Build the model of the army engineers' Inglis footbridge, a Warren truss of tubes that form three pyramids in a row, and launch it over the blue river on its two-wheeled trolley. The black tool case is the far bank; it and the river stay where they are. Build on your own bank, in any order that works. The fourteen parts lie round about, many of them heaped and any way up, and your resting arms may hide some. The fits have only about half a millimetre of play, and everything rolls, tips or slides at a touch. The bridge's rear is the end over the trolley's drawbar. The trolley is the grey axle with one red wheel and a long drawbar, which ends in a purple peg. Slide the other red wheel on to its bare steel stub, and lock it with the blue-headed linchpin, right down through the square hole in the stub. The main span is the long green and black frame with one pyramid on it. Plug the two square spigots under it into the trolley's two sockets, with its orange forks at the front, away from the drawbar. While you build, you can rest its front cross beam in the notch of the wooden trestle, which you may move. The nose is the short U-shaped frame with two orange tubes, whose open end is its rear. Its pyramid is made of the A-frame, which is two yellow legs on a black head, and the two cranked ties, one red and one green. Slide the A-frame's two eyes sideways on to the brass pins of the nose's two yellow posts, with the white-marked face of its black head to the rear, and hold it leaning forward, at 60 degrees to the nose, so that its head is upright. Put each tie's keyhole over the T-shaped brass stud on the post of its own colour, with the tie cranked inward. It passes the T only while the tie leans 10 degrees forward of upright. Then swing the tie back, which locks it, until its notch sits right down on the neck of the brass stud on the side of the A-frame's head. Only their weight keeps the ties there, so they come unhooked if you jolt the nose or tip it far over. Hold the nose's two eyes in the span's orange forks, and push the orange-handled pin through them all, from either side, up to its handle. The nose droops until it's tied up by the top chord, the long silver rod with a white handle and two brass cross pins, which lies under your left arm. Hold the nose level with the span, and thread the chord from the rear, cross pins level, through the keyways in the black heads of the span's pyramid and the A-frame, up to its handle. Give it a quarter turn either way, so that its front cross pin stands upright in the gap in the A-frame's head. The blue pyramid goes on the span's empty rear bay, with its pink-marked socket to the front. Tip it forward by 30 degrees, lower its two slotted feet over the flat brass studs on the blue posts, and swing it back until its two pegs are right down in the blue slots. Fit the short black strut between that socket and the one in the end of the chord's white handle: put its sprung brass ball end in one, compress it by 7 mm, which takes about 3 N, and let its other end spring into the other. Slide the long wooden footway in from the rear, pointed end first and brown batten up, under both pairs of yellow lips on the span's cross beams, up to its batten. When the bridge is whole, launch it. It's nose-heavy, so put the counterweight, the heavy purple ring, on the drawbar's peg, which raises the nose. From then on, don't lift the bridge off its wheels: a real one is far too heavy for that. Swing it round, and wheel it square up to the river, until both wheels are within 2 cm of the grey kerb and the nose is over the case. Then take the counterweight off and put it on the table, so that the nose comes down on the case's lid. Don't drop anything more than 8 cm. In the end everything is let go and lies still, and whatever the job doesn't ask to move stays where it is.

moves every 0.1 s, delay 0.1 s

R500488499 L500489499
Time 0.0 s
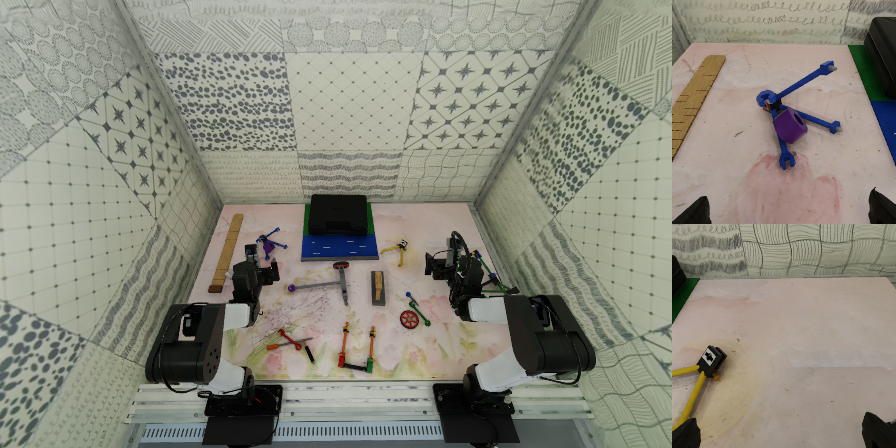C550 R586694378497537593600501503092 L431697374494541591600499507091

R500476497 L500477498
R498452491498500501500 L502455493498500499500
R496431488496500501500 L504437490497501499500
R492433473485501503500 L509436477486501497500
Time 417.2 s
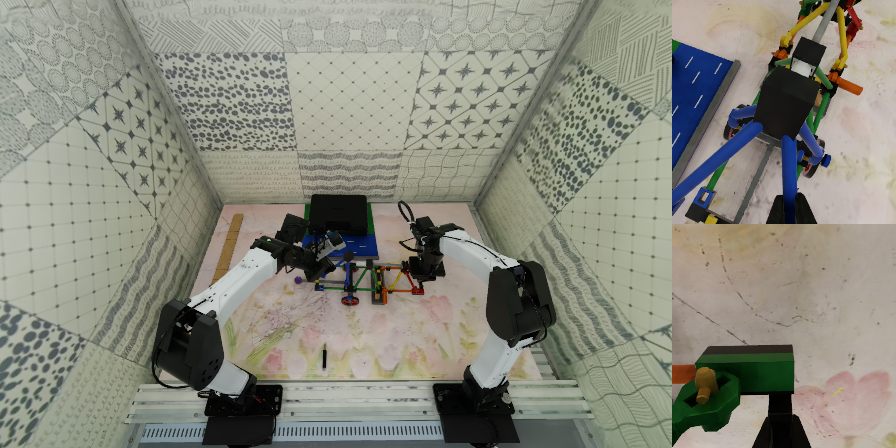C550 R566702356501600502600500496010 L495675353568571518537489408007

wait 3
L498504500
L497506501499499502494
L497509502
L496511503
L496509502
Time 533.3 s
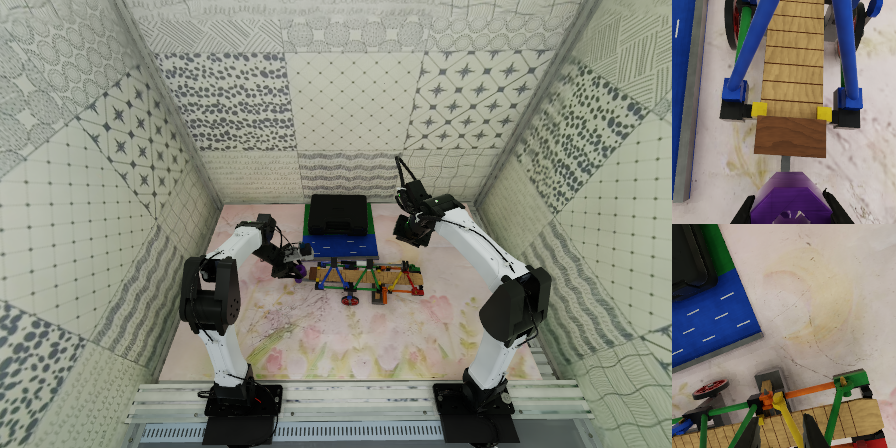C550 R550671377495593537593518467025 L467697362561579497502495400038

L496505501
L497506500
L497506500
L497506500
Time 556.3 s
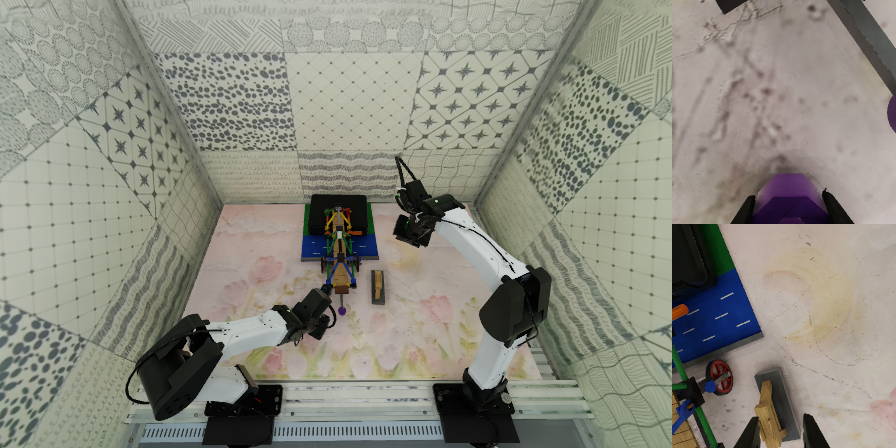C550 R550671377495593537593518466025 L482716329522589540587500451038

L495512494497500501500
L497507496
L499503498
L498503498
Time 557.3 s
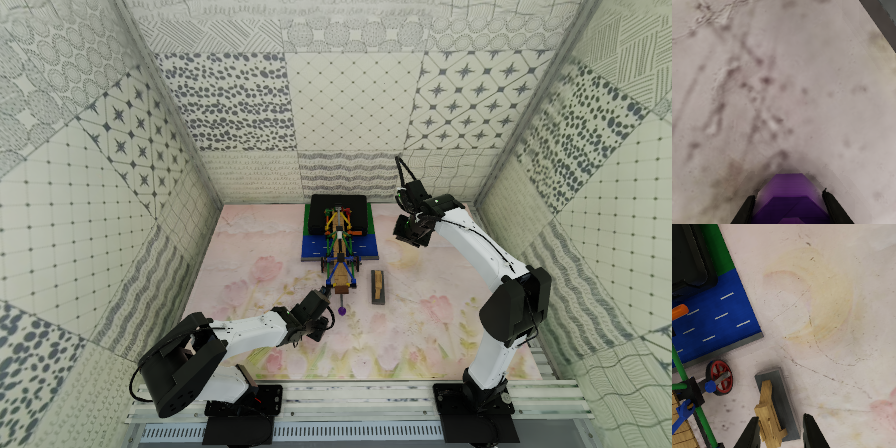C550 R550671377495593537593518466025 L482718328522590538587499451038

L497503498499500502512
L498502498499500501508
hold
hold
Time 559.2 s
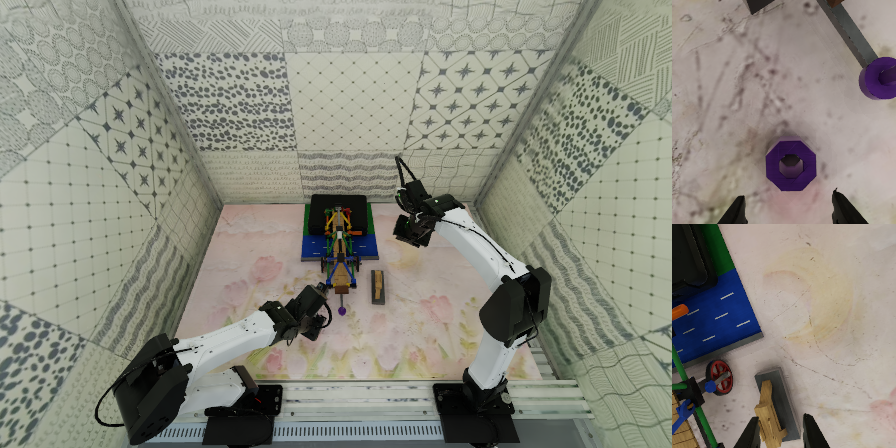C550 R550671377495593537593518466025 L479703325521591536587500450050

L501479501
L501489501
L503490502
L505489505503499497500
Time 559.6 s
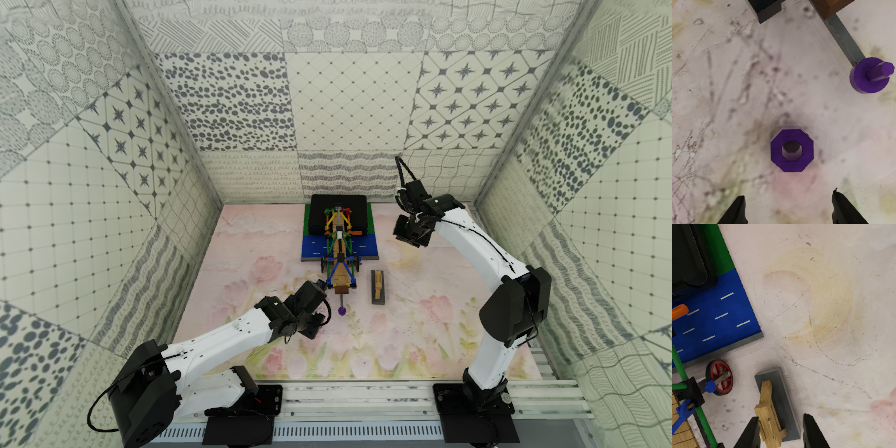C550 R550671377495593537593518466025 L478701324519592534586501450050

L507488506503499497500
L507488506504499496500
L506490505503499497500
L503495503
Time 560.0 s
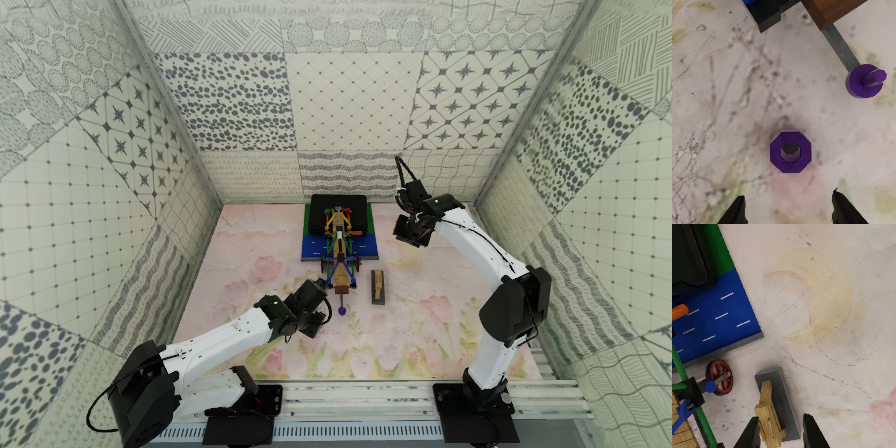C550 R550671377495593537593518466025 L479698324521591536587500450050

L502498503
L502499502
hold
hold
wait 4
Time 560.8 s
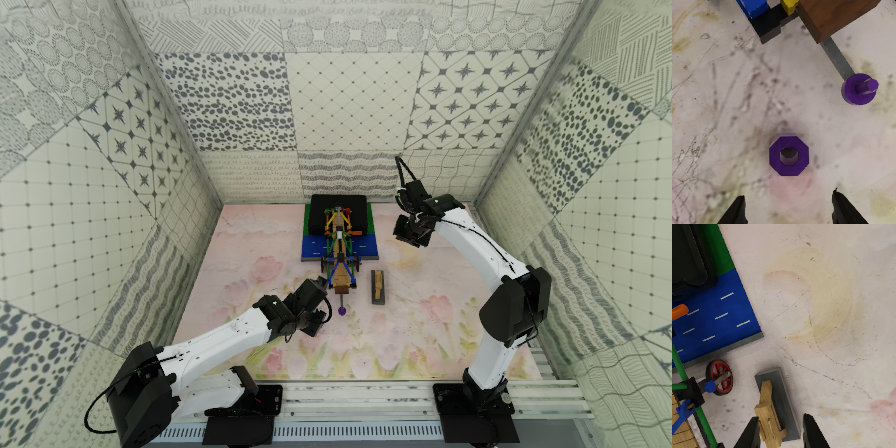C550 R550671377495593537593518466025 L480698325521590537587500451050

hold
hold
hold
hold
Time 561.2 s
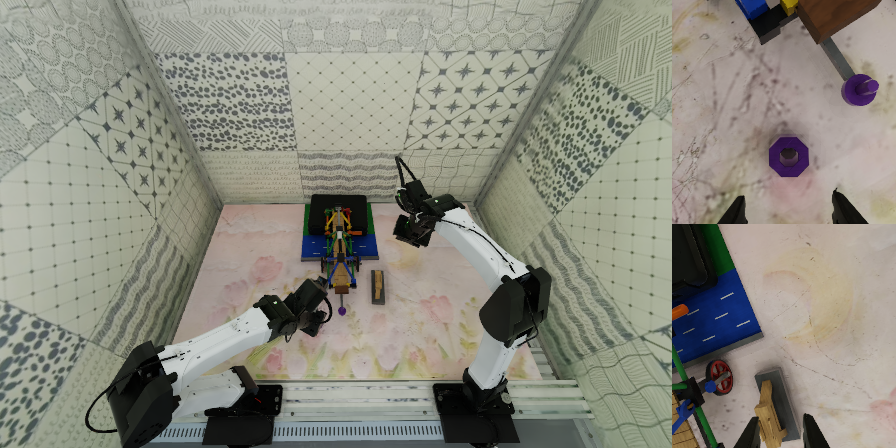C550 R550671377495593537593518466025 L480698325521590537587500451050

hold
hold
hold
hold
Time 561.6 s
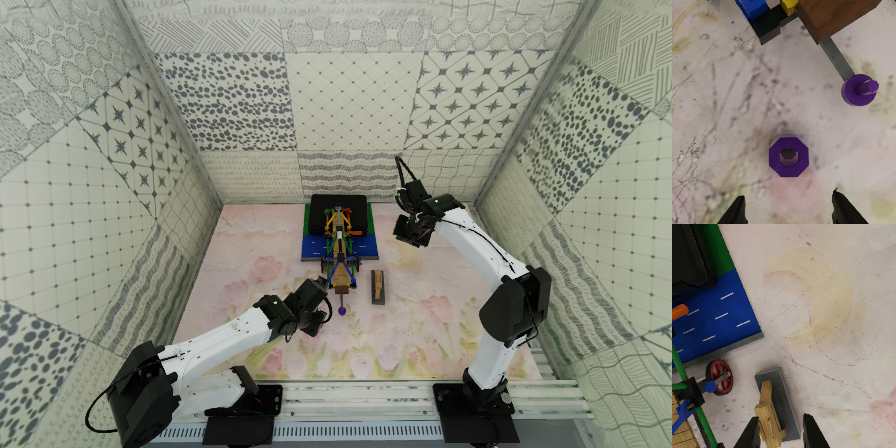C550 R550671377495593537593518466025 L480698325521590537587500451050

hold
hold
hold
hold
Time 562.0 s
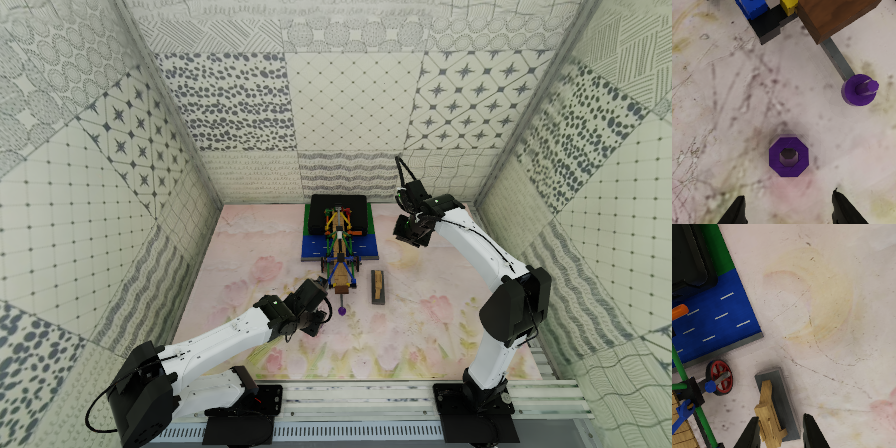C550 R550671377495593537593518466025 L480698325521590537587500451050

done
